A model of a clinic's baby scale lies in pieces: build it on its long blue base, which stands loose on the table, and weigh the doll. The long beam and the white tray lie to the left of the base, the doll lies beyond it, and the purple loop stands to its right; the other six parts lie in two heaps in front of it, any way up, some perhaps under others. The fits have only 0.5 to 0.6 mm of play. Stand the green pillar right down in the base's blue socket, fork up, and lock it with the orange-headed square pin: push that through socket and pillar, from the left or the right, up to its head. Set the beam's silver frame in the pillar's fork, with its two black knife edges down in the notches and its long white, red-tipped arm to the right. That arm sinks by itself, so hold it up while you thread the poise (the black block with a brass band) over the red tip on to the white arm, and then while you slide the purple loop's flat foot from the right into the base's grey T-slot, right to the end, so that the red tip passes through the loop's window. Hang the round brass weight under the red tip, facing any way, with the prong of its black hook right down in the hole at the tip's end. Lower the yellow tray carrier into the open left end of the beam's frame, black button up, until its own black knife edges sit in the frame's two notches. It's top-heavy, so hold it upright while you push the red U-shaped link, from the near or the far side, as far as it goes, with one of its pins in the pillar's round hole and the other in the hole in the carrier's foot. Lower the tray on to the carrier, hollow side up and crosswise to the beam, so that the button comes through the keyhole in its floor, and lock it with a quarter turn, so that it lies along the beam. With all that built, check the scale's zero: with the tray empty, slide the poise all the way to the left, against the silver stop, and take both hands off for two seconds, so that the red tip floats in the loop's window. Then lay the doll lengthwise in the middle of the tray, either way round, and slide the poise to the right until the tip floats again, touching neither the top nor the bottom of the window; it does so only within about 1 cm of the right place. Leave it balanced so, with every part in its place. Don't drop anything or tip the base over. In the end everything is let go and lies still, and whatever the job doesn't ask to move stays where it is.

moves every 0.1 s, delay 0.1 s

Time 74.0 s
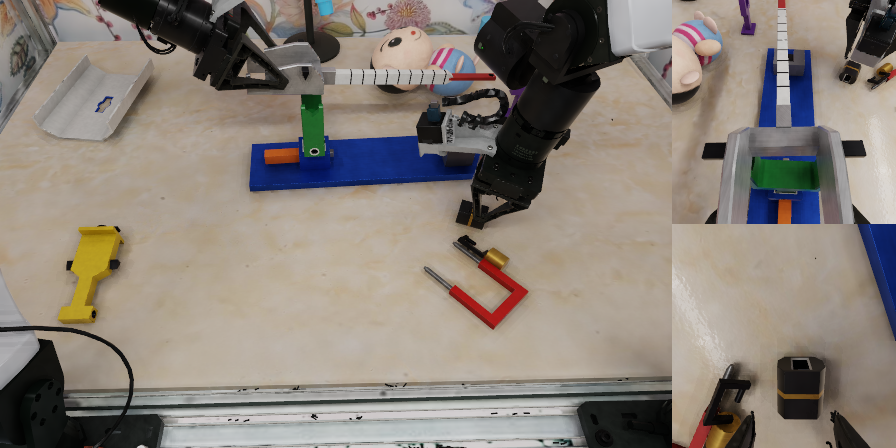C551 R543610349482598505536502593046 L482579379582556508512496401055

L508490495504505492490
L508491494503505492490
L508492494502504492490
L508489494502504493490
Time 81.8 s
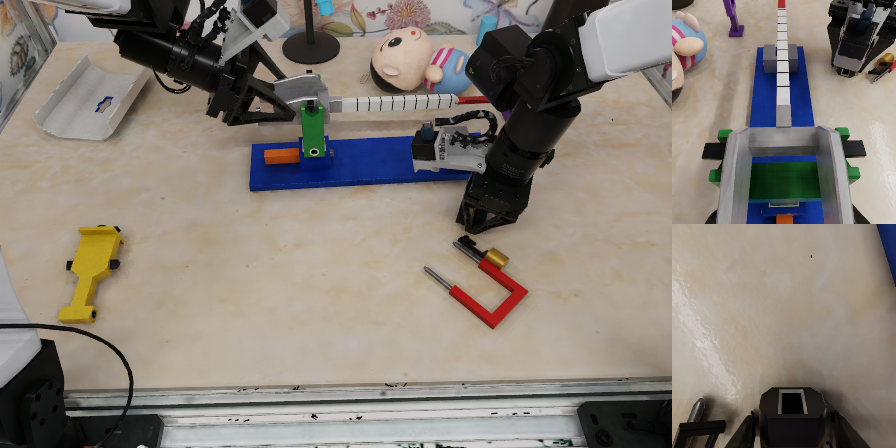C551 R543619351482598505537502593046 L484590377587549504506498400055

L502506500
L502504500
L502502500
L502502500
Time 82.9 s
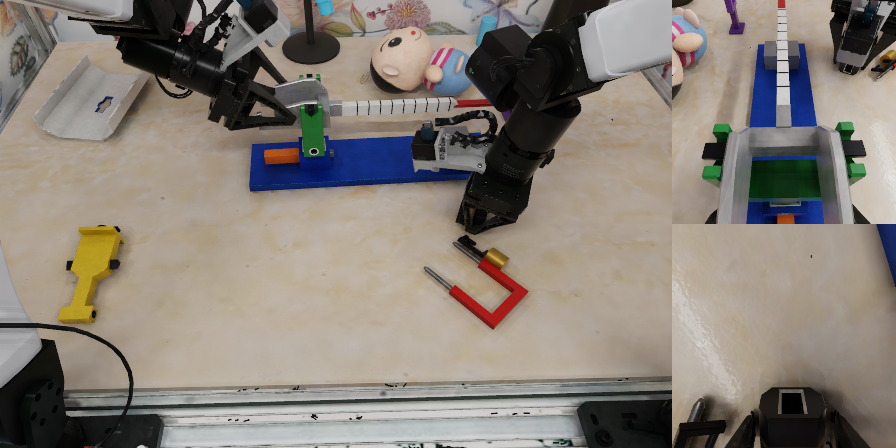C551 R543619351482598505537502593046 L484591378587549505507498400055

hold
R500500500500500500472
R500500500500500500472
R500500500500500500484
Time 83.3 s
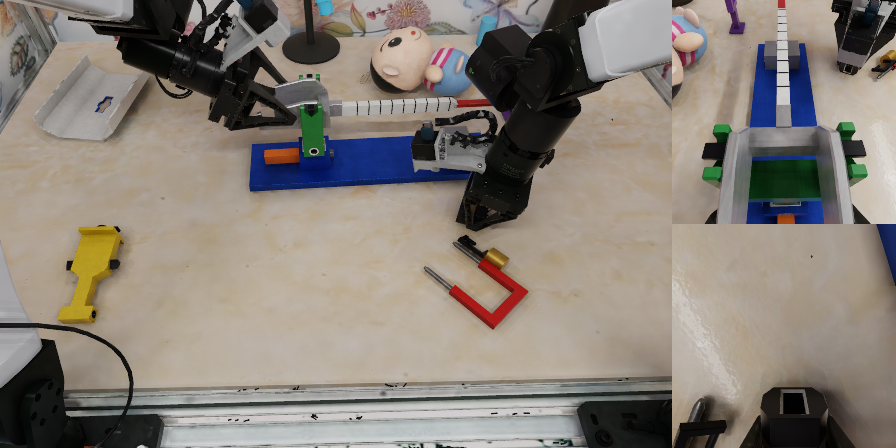C551 R543619351482598505537502593032 L484591378587549505507498400055

R500500500500500499487
R500500500500500499487
R500500500500500499487
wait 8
R501486500
R502473501
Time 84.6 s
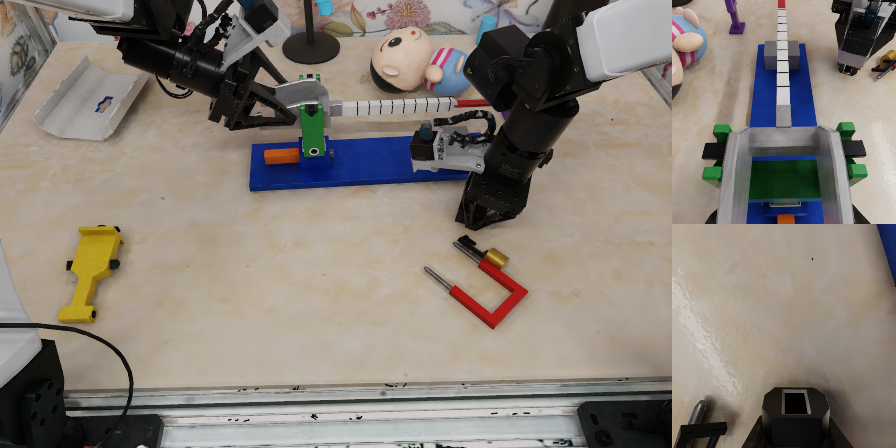C551 R543619351483598504537502593032 L484591378587549505507498400055

R504464505500499500490
R507460507501497501490
R516462512501494501490
R524467517501490501490
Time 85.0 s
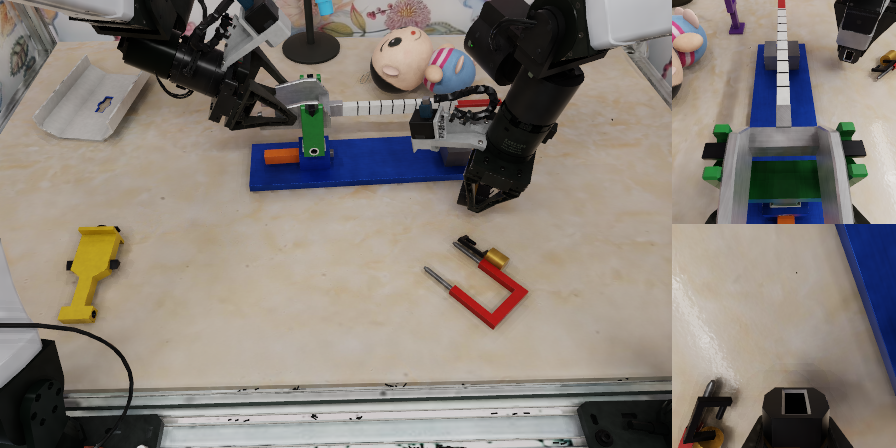C551 R543609354483599504536502593032 L484591378587549505506498400055

R530473522500487501490
R530480524499483501490
R528488522498482501490
R527492521497480502490
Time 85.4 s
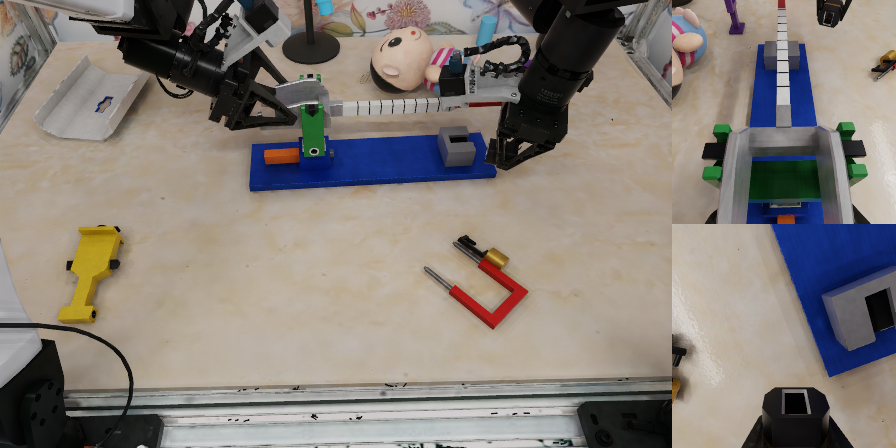C551 R553602365484599505527499596032 L484591378587549505506498400055

R527491522497480503490
R527490524498480503490
R524490523498480503490
R520492519497481503490
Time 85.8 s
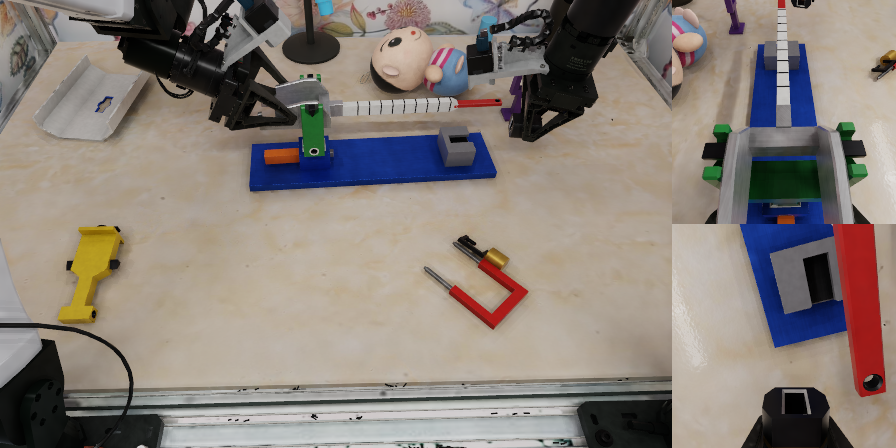C551 R563599376484599502512500599032 L484591378587549505506498400055

R516493515497482503490
R511495508497486503490
R504496502497488503490
R497496501497490504490
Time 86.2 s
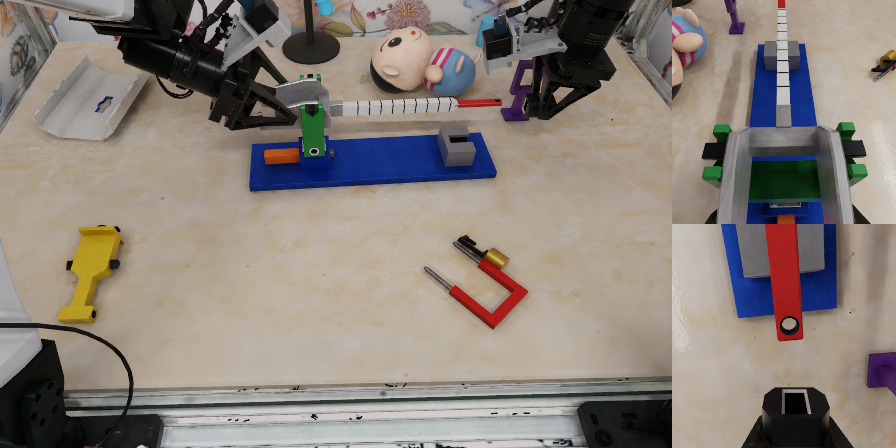C551 R567598382485599500499500600032 L484591378587549505506498400055

R492496500497492504490
R489498498497494504490
R488499495497496503490
R486499494498497503490
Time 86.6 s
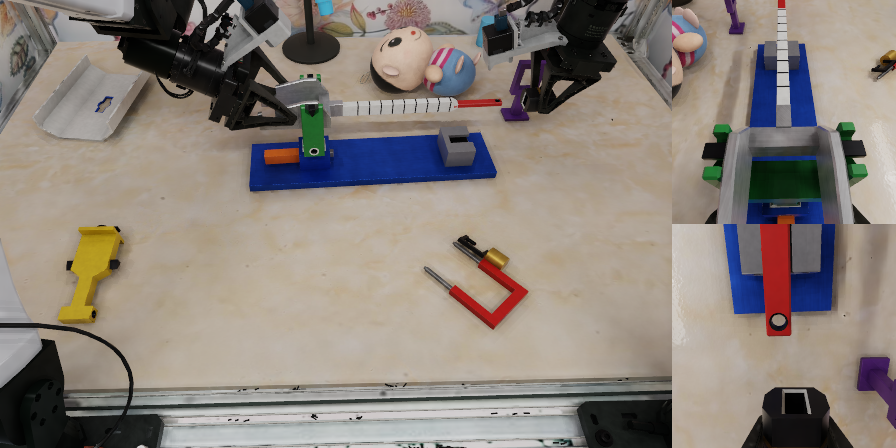C551 R566597383484599498495501600032 L484591378587549505507498400055

R485499495498498503490
R487499496498499503490
R489499497499499503490
R492499497499500503490
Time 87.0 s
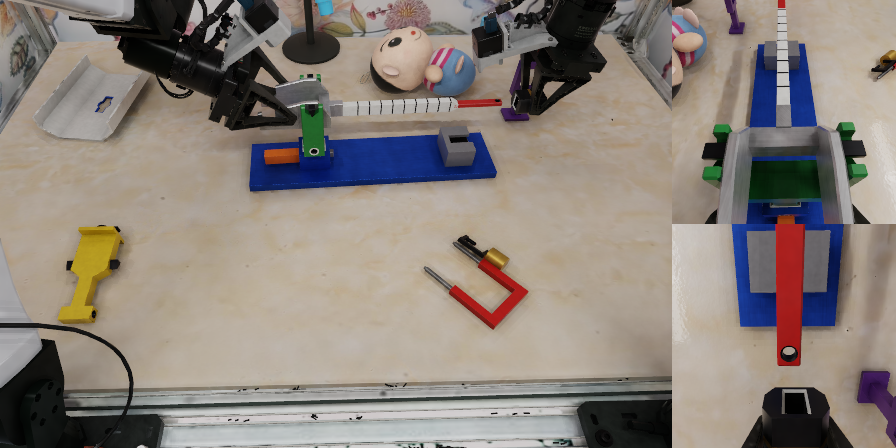C551 R563597383485599497492502600032 L484591378587549505507498400055

R494499497499500503490
R496499498499500503490
R496499498499500503490
R496499497499500503490
R496499498499500503490
R497499498499500503490
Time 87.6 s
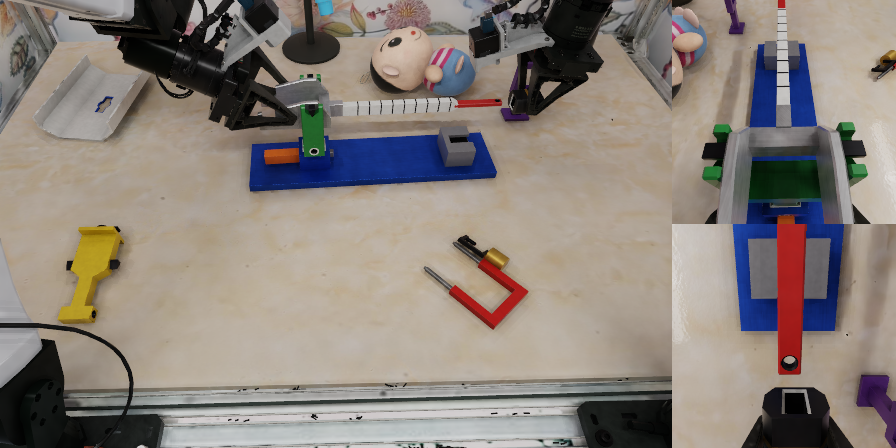C551 R562597383484599497492502600032 L484591378587549505507498400055

R497499498
R499499498
hold
hold
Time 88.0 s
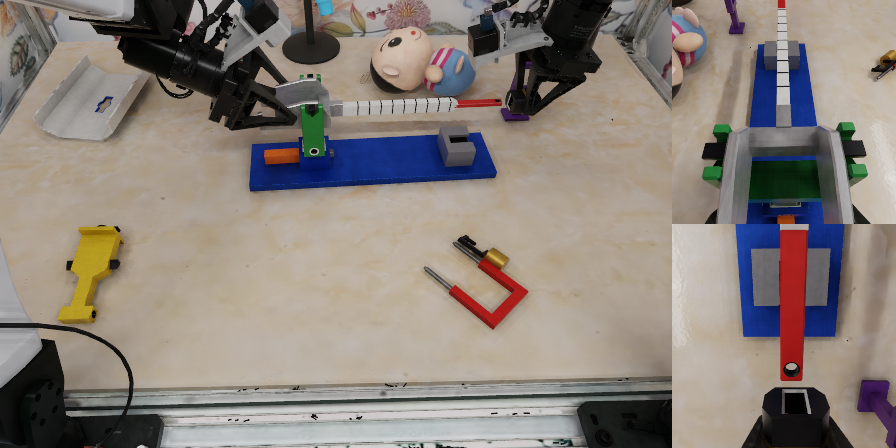C551 R561597382482598496492502600032 L484591378587549505507498400055

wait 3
R498500500
R494499499
R492499499
R491498499500501500490
R492498499
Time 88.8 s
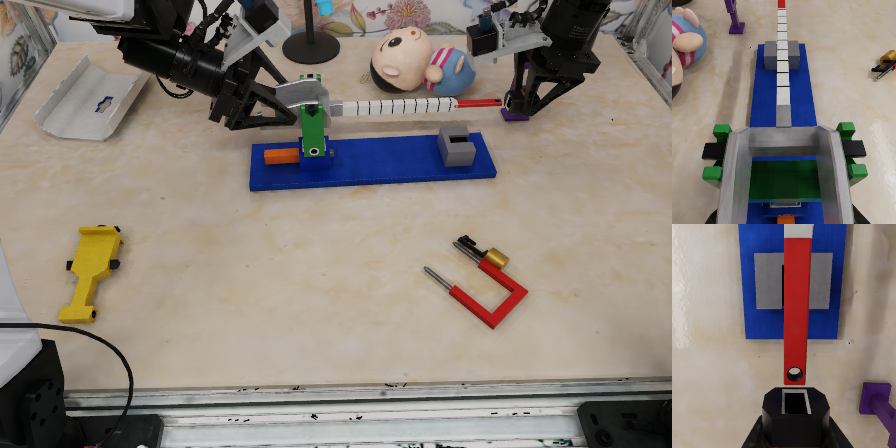C551 R560597382482598496492503600032 L484591378587549505507498400055

R495498499
R497498500
R498498500
R498498500
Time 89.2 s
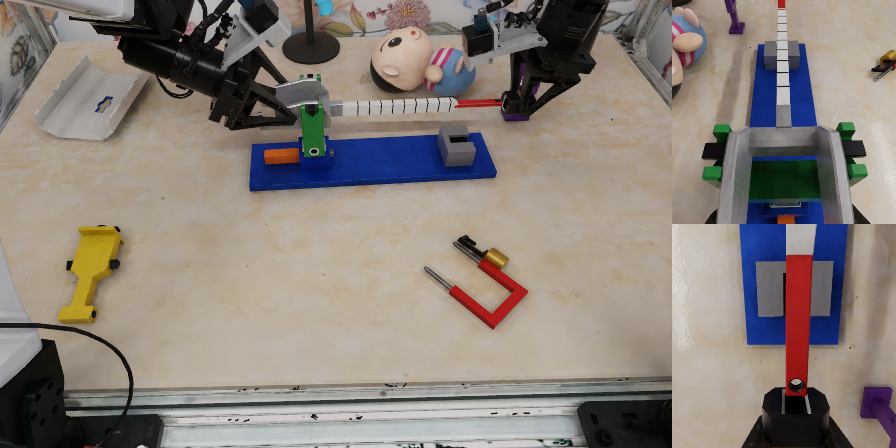C551 R559597382482598496493503600032 L484591378587549505507498400055

R498498500
R498498500
R498498500
hold
hold
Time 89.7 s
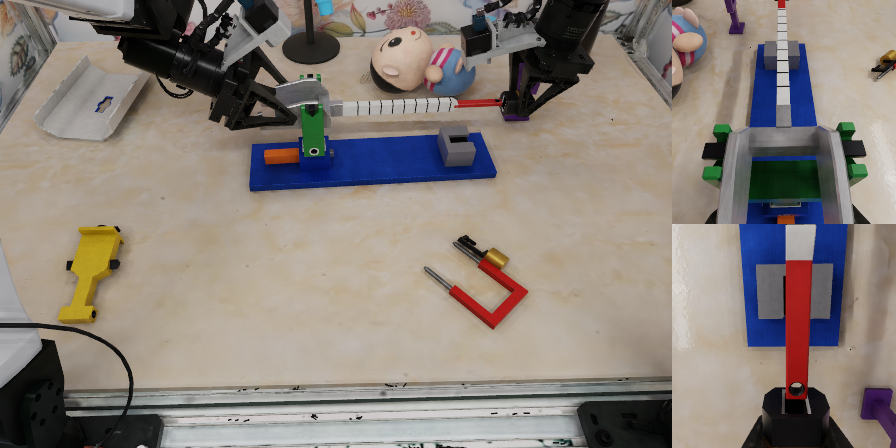C551 R559597382482598496493503600032 L484591378587549505507498400055

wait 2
R497498500
R494498500
R492498500
R491497500
R492497500
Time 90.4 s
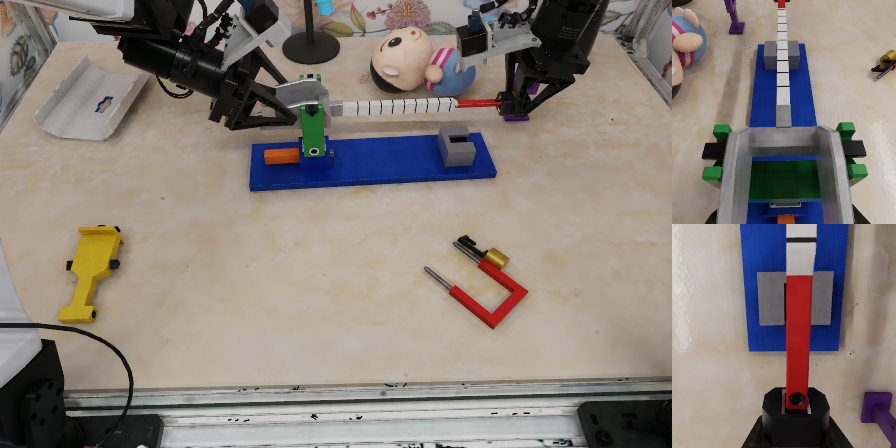C551 R557597381482598496493503600032 L484591378587549505506498400055

R493498500
R497498501
hold
hold
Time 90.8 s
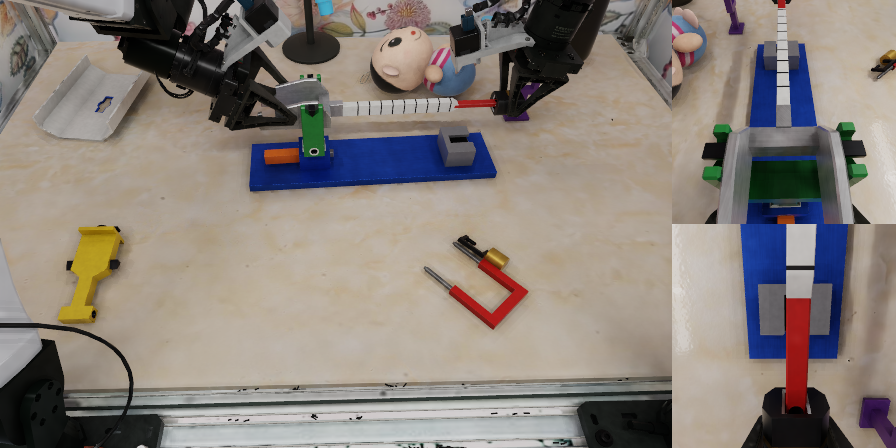C551 R556596381482598496493503600032 L484591378587549505506498400055

hold
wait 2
R485500499
R470501498
R465501498
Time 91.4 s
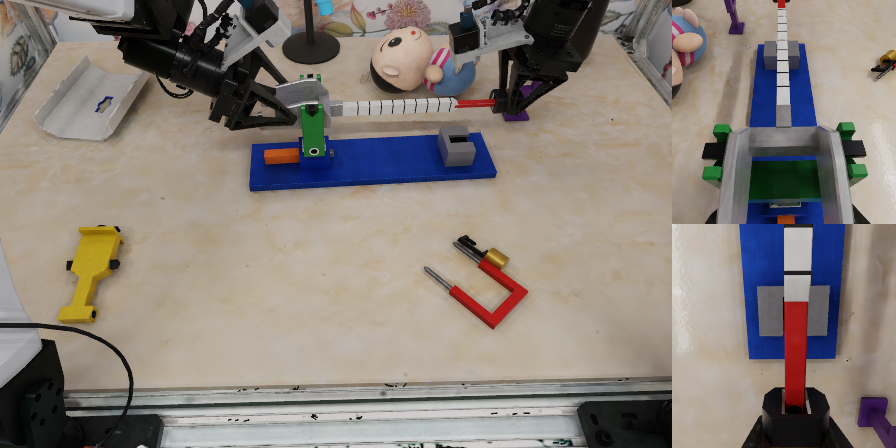C551 R551595381482598497492502600032 L484591378587549505506498400055

R460503499
R462505499
R463507499499501501490
R467507499
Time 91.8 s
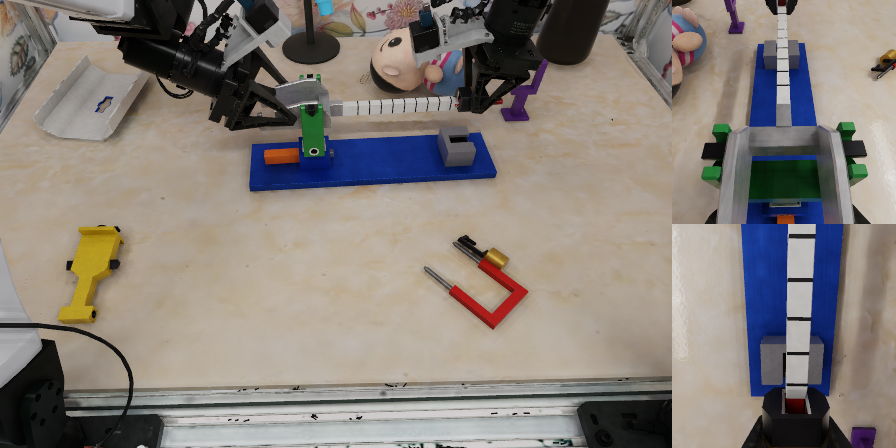C551 R541595381483598497492501600032 L484591378587549505506498400055

R469505499
R472504500
R477505500
R481504500
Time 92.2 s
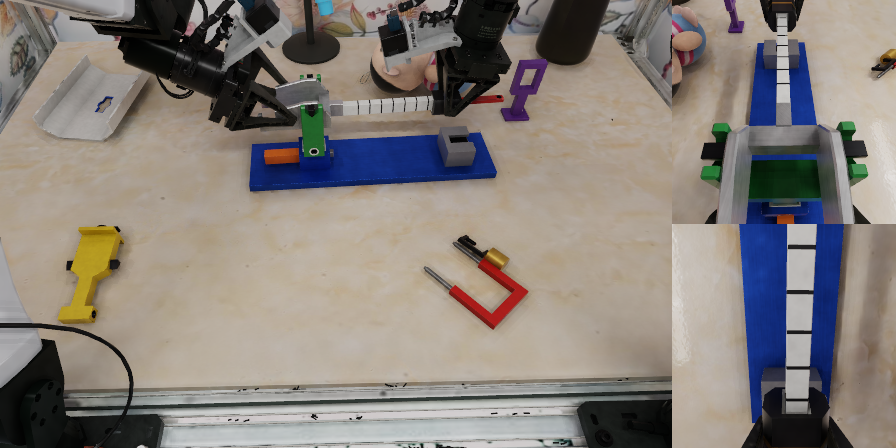C551 R533595380482598497493501600032 L484591378587550505506498400055

R482504500
R482504500
R484504500
R484504500
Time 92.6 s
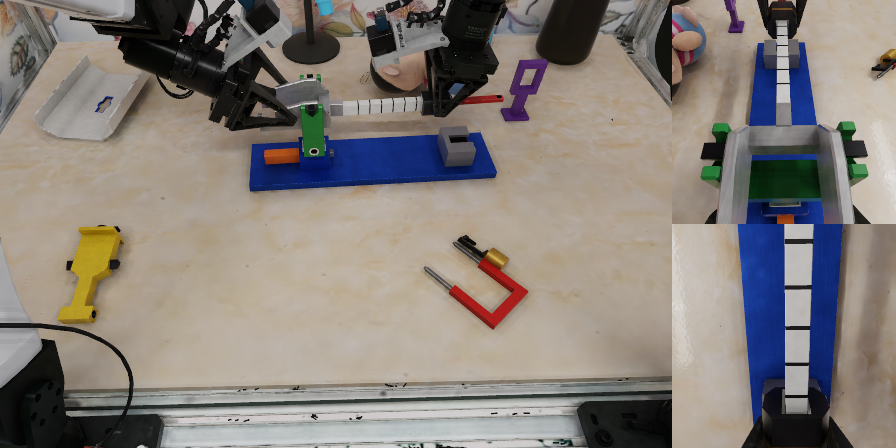C551 R530595380482598497493502600032 L484591378587550505506498400055

R484504500
R486504500
R488504500
R491504500
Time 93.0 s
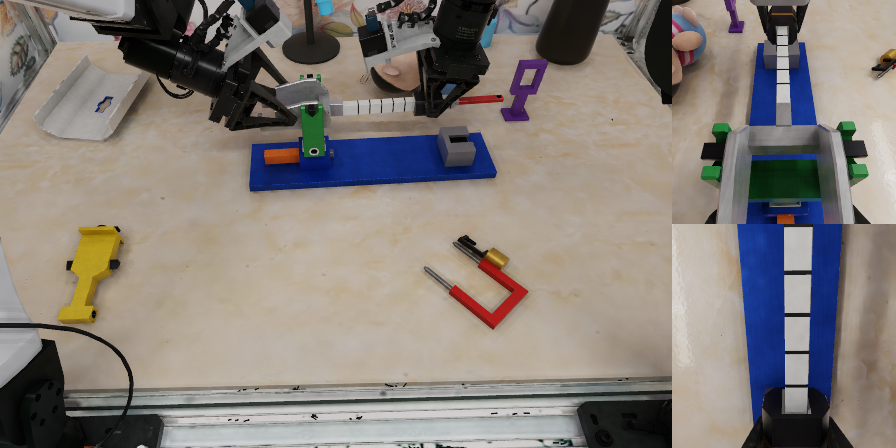C551 R528595380482598497493502600032 L484591378587550505506498400055

R492504500
R492504500
R492504500
R493504501
R494504500
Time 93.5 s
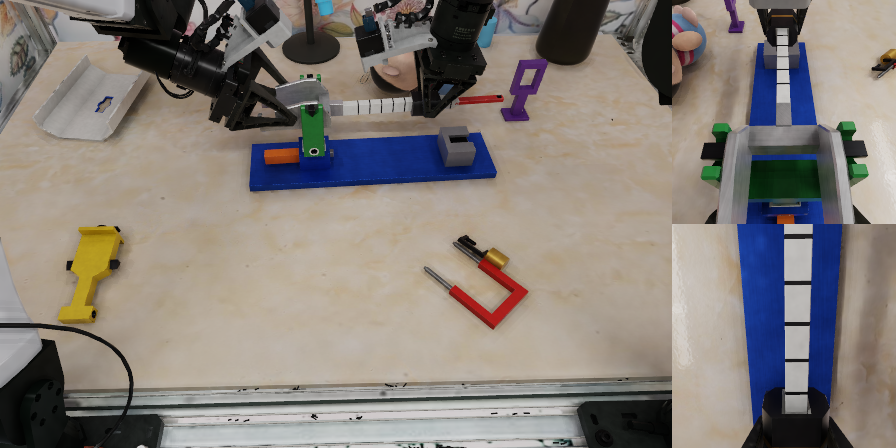C551 R527595380482598497493502600032 L484591378587550505506498400055

R496504501
R497504501
R497503501
R497503501
R498503500
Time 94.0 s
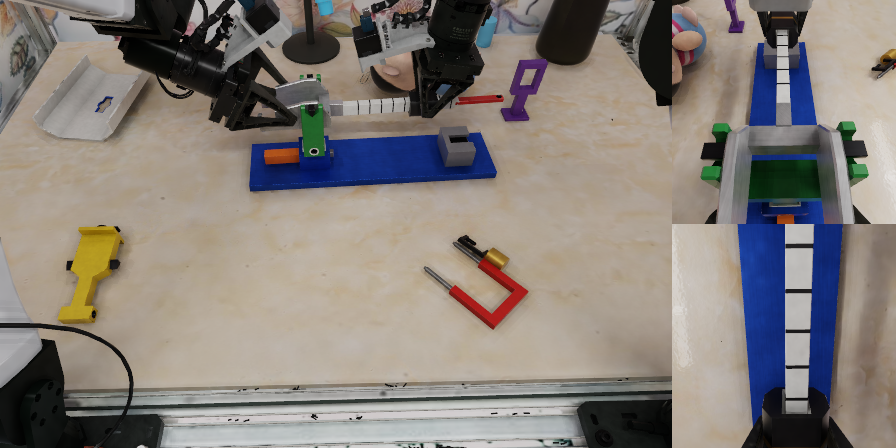C551 R526595380482598497493502600032 L484591378587550505507498400055

R498503500
R498503500
R499503499
R499503499
R499503499
R499503499
R499503499
R499503499
R499502499
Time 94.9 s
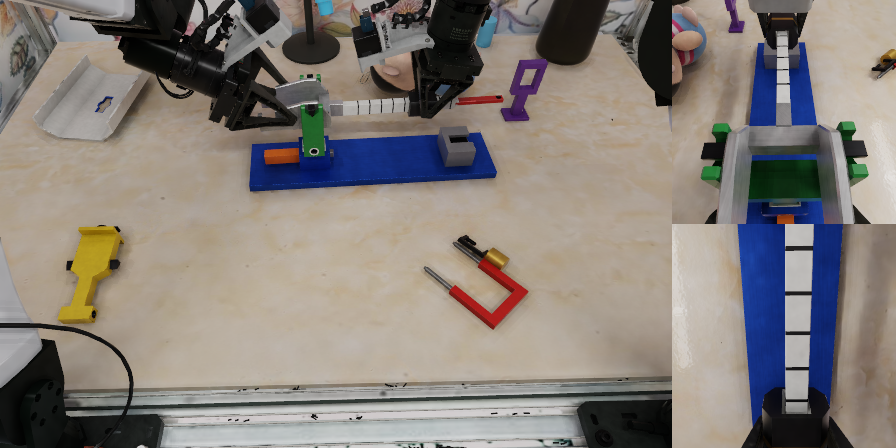C551 R526596380481598497493502600032 L484591378587550505507498400055

hold
hold
hold
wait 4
R501500500500500500530
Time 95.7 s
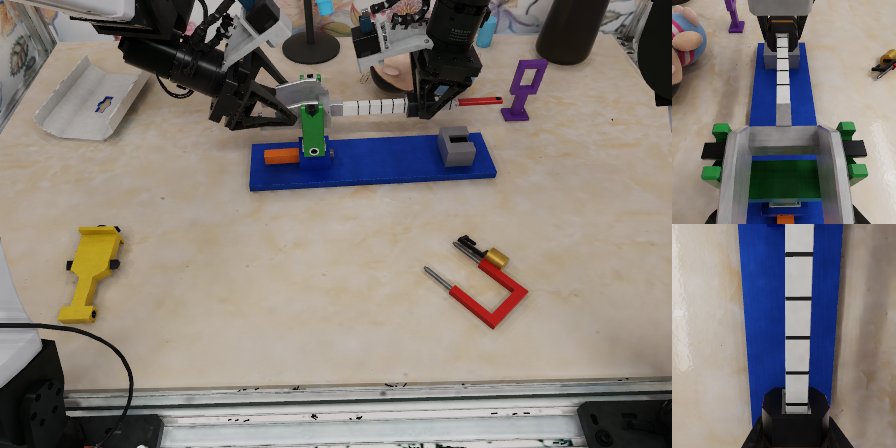C551 R526596380481598497493502600032 L484591378587550505507498400055

R501500500500500500530
R503499501501500499521
R509493503503501497500
R514473505504502496500
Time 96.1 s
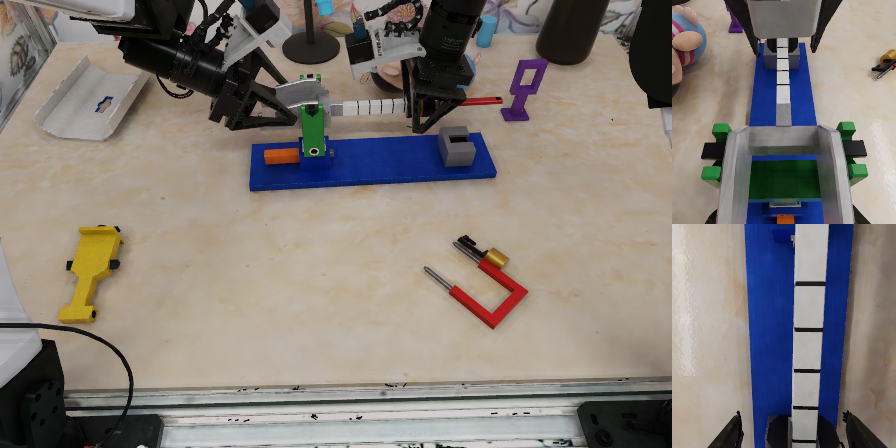C551 R523598379478597494492504600060 L484591378587550505507498400055

R518456505504502496500
R517446511506503497500
R517451514506505498500
R524473513501511496500
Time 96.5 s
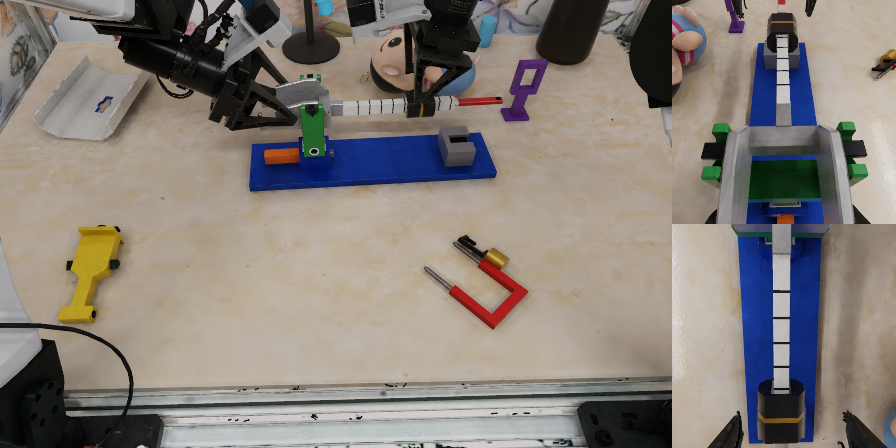C551 R523581384474596504494494600060 L484591378587550505507498400055

R529490512497517494500
R534500511495523494500
R536500512496527494500
R536499513497530495500
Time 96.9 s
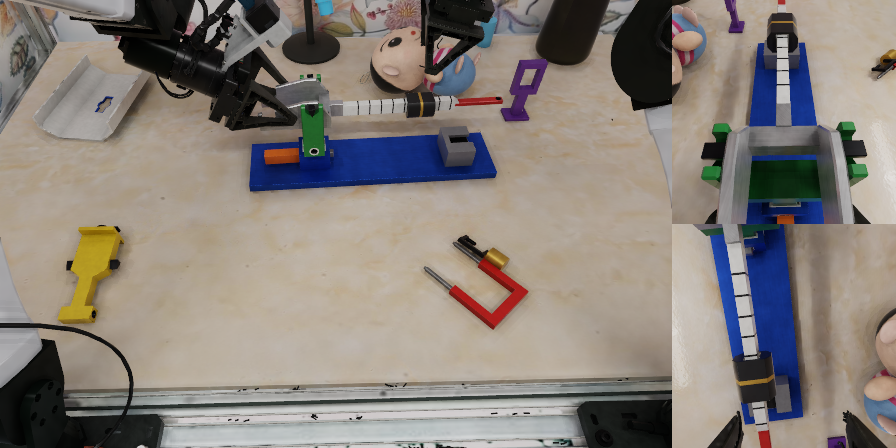C551 R529581387476597504509498600060 L484591378587550505507498400055

R535498515499531495500
R535499516499531495500
R535500517499531496500
R535501517499531496500
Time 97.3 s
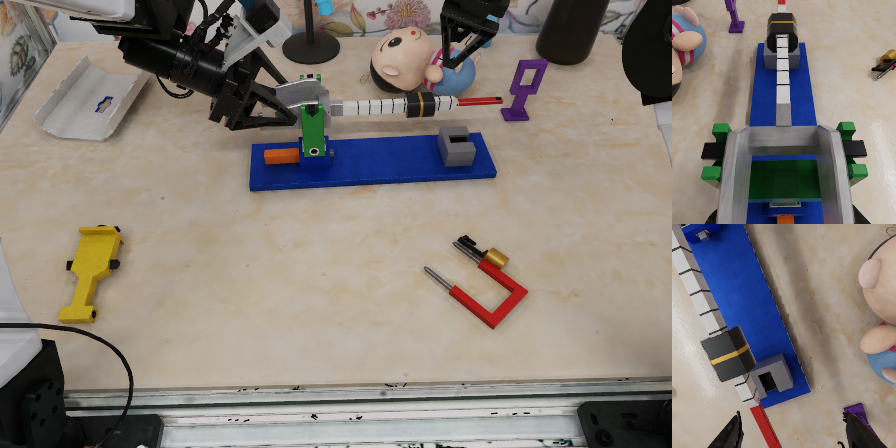C551 R537581392479597507539501592060 L484591378587550505507498400055

R536502516499531496500
R535501515500531496500
R535500515500531496500
R536501515501531496500
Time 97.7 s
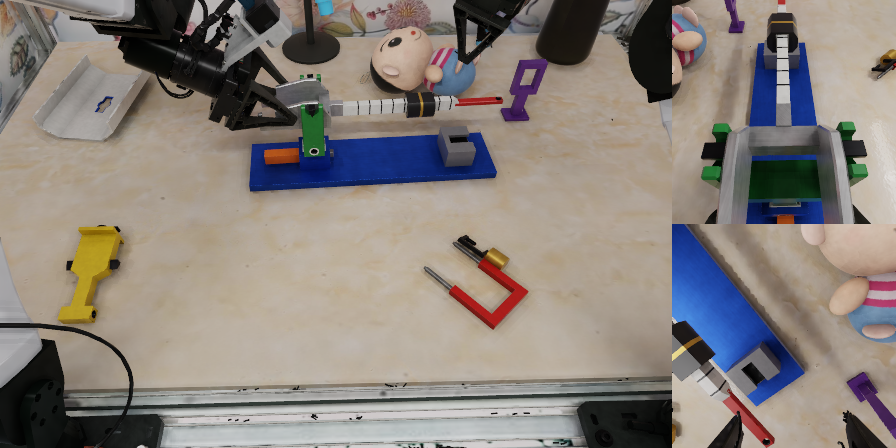C551 R544582395482598510560503580060 L484591378587550505507498400055

R536502515501532496500
R537503515501532496500
R537503515501532496500
R537504514501531496500
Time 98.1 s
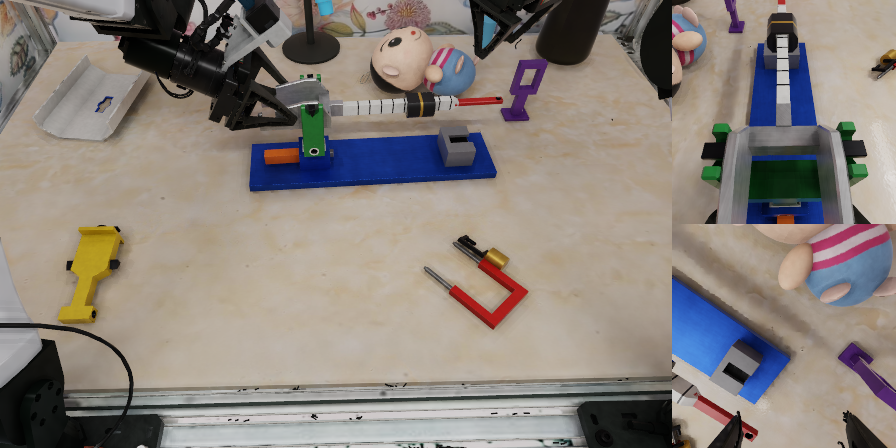C551 R553583398485598512580505560060 L485591378587550505507498400055

R538505514501531496500
R538505514502531497500
R538506514502532497500
R537508513502530496500
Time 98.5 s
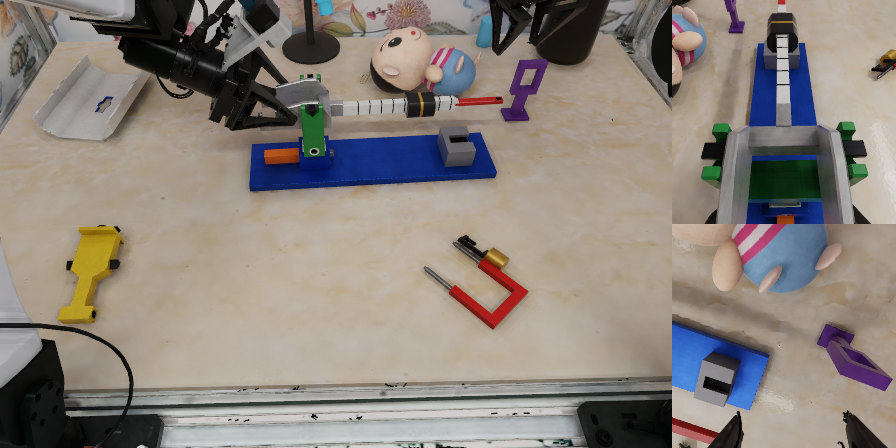C551 R561586401488598514594506535060 L485591378587550505507498400055

R533507512502527496500
R529508511502523496500
R523509509502517496500
R519510508502512496500
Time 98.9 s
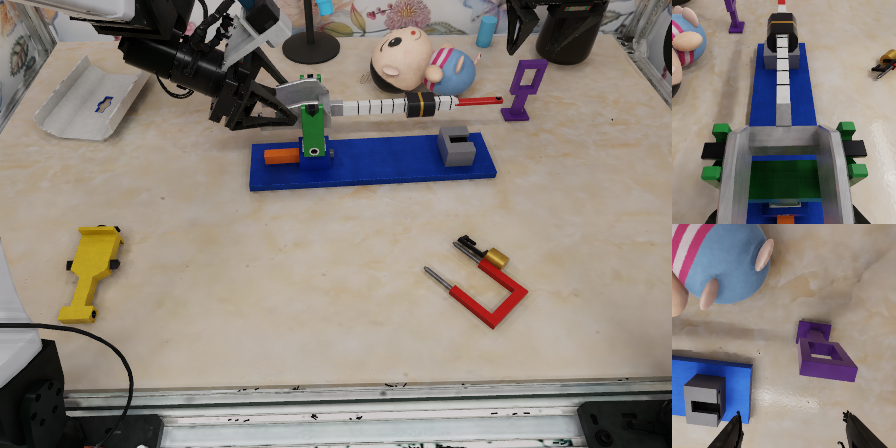C551 R567588403491598516599506514060 L485591378587550505507498400055

R516510507502508495500
R515506508503506495500
R515503509504506495500
R515503508504506495500
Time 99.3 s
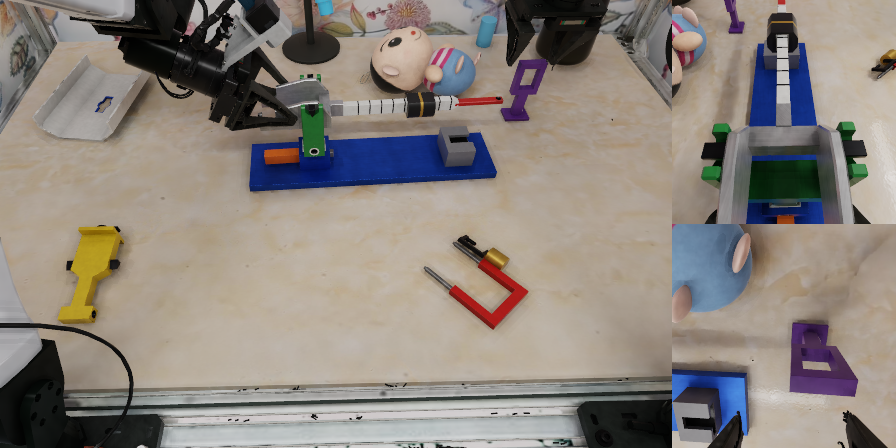C551 R567593404492599515599506510060 L485591378587550505507498400055

R516501507504505495500
R515497507504504495500
R515492507505504496500
R514491506505504496500
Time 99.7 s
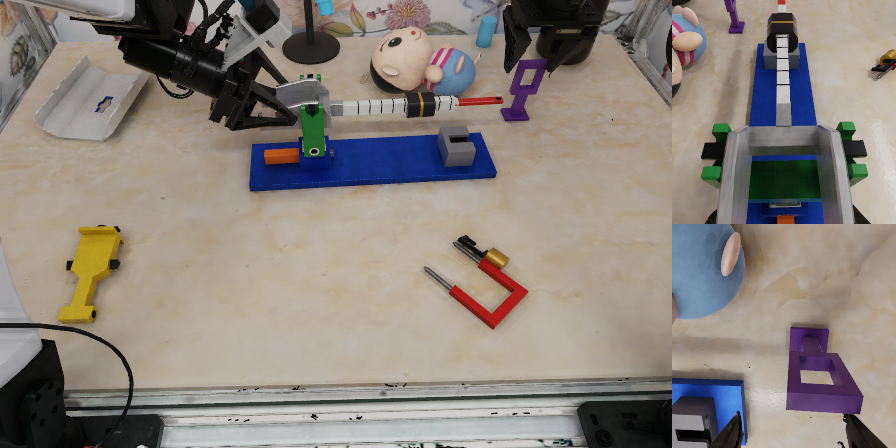C551 R568595404492599514599506509060 L485591378587550505507498400055

R514491505504504495500
R514490505504503495500
R512488505504503496500
R508489504504502497500
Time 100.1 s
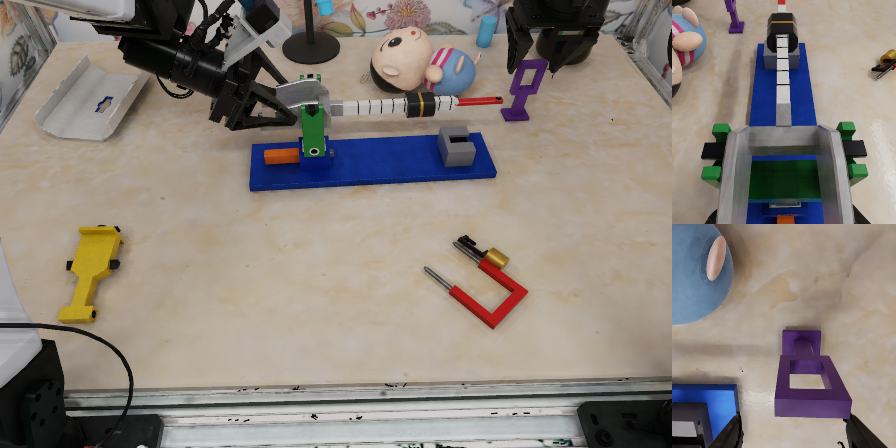C551 R570596405495599515600504507060 L485591378587550505507498400055

R504489504504501499500
R501490502
R499492501
R499495500
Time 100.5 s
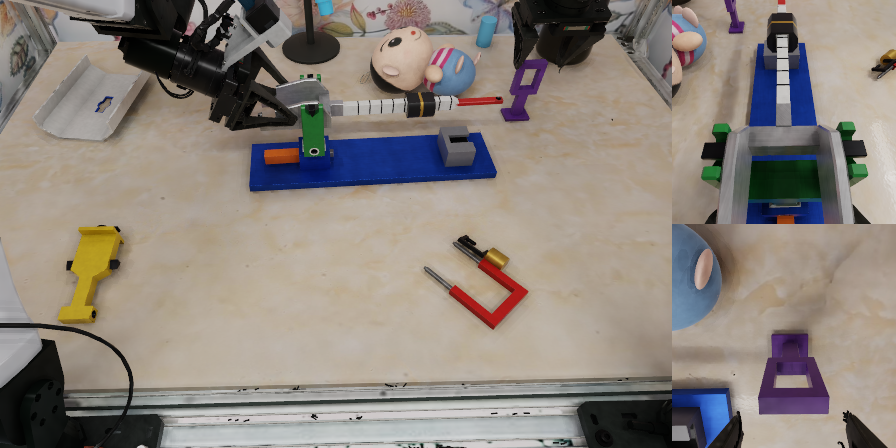C551 R571593406497598518600502506060 L485591378587550505507498400055

hold
R499502499
R499502499
R499502499
R499502499
R499502499
R499502499
R499502499
R499502499
R500502499
R500515502
R500525503
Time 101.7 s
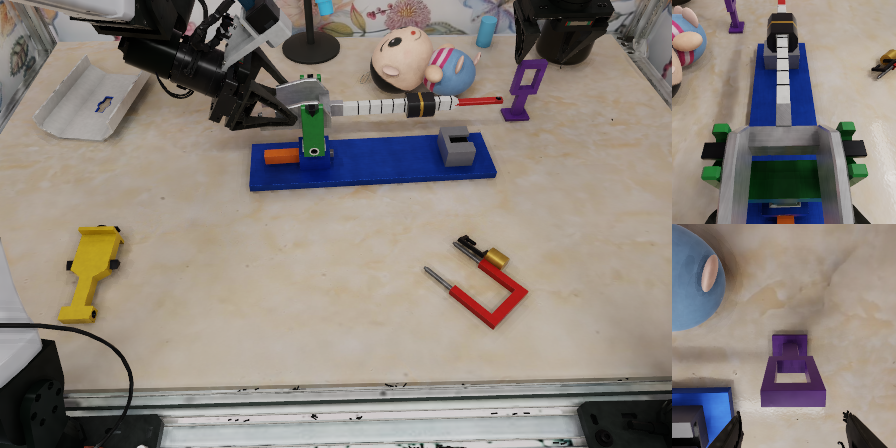C551 R571593406497598519600502506060 L485591378587550505506498400055

R500530505
R500519507
R500514510
R500514509
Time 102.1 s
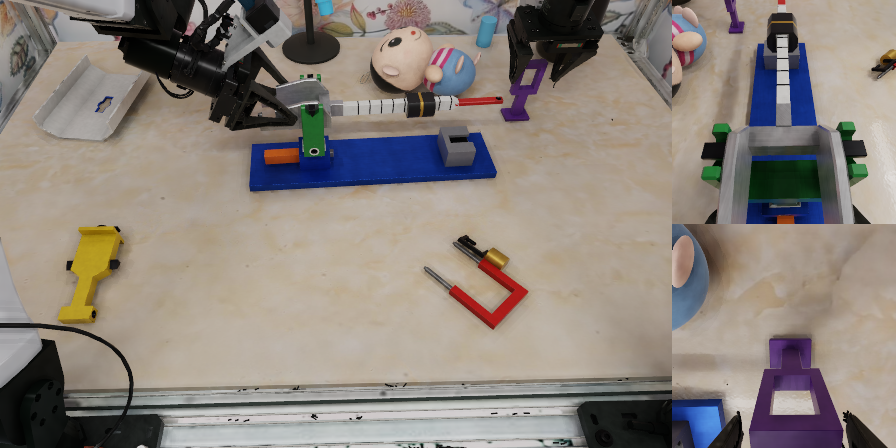C551 R571601406497598518600502505060 L485591378587550505506498400055

R500517506
R500517505
R500515505
R500515504
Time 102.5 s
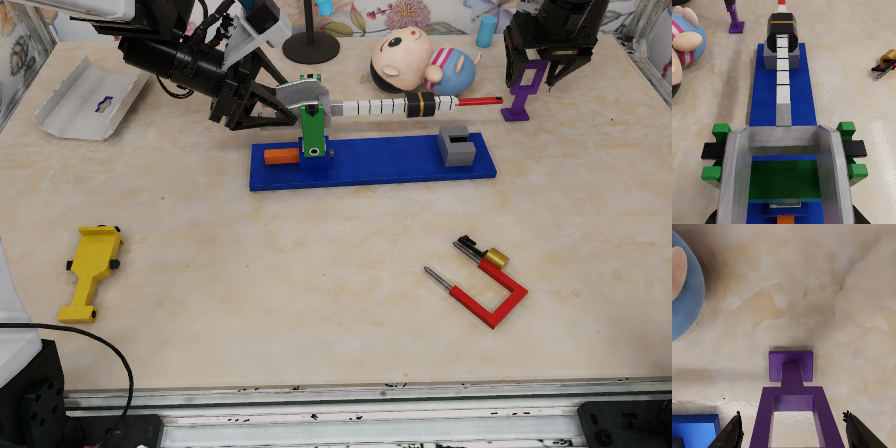C551 R571604407497598519600502506060 L485591378587550505506498400055

R500517503
R500518503
R500516503
R500515502
